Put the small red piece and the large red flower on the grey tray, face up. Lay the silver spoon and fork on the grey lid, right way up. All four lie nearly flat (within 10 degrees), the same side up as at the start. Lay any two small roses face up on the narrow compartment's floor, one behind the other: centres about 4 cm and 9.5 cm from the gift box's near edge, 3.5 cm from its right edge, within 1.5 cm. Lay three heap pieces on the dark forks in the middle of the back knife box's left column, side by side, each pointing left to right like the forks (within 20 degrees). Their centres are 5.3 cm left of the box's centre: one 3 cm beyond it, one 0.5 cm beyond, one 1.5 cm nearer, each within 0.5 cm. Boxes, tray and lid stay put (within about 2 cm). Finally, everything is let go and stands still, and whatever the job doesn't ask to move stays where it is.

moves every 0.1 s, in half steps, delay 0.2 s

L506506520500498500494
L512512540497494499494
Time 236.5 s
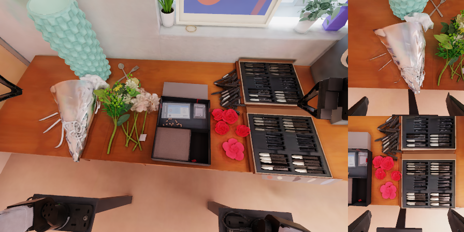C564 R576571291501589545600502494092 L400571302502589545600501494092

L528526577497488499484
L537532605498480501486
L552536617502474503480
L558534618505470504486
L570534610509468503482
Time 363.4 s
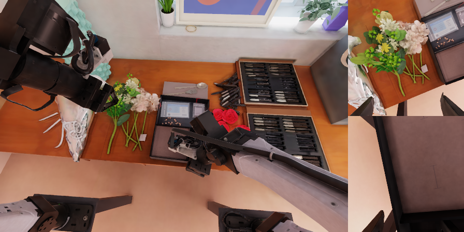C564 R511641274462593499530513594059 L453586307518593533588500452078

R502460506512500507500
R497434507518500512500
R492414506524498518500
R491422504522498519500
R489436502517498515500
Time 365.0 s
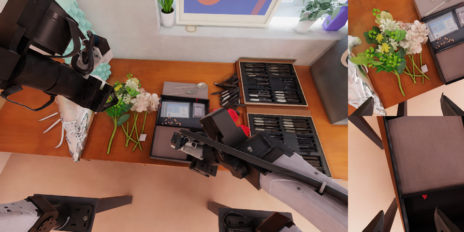C564 R512628275456589512531502595059 L453586307518593533588500452078

hold
hold
hold
hold
R508500509507488493492
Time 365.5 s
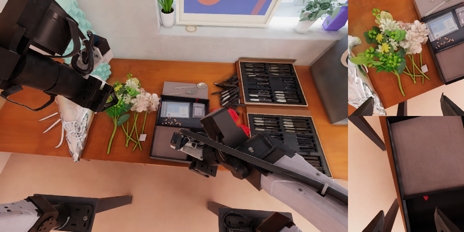C564 R512627275455589512530503595059 L453586307518593533588500452078

R517500515514478485492
R539500529525456473478
R557504538534438460482
R564512541535430455479
R563516537531426453486
R552522527519440460490
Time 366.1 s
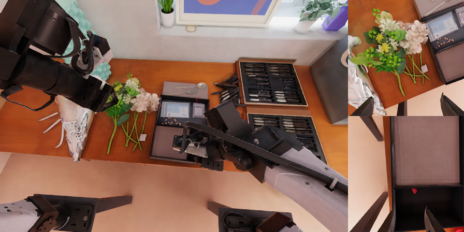C564 R517625279462592514505487599028 L453586307518593533588500452078

R541526521510456469500
R528524510504474478500
R521520505502486484500
R516514502499492488500
R516514502498496489500
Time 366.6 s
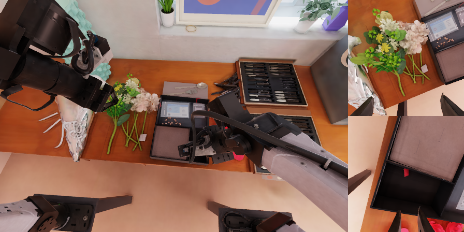C564 R522627283472595513476479595018 L453586307518593533588500452078

R516514502498500489500
R514514503496502491500
R512512499497502492500
R507506500
R504502499
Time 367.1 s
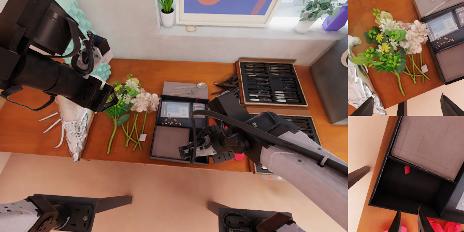C564 R524628283475596513474480595018 L453586307518593533588500452078

hold
hold
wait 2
R492500498496514505504
R484498498493528507500
R475496495484556516513
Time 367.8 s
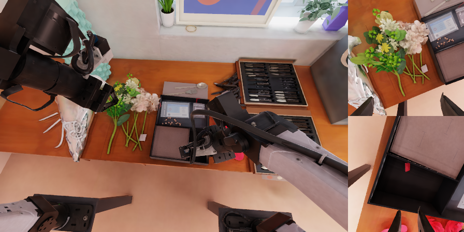C564 R524628283476596513476481595020 L453586307518593533588500452078

R466492496480580523511
R454488497474600530517
R447486497469612536512
R445484494464618539517
R444482492461622543512
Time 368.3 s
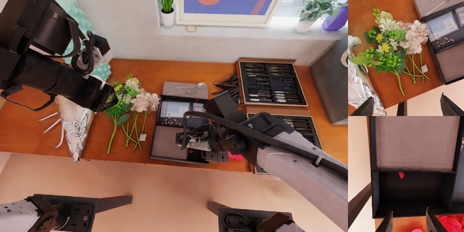C564 R520628283473595515521490597043 L453586307518593533588500452078

R443480490457622544517
R443478488455622545512
R445478487453618544517
R445476487451616545512
R451478488455604540513
